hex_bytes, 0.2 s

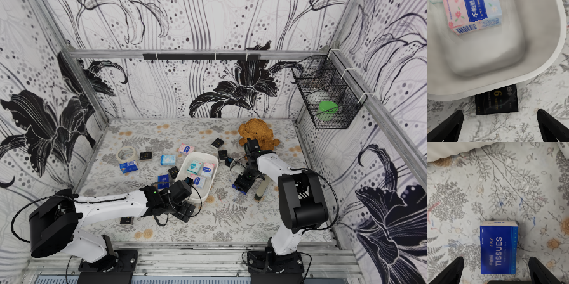R 127 829 449, -23 96 15, 54 0 84, 75. L -128 827 334, 24 91 33, 84 -3 -53, 86. Camera 888, 0 77 63, 100 0 0

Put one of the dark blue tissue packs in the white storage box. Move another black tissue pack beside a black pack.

80080080080080080027D7F17F780B80C7FC8050A7
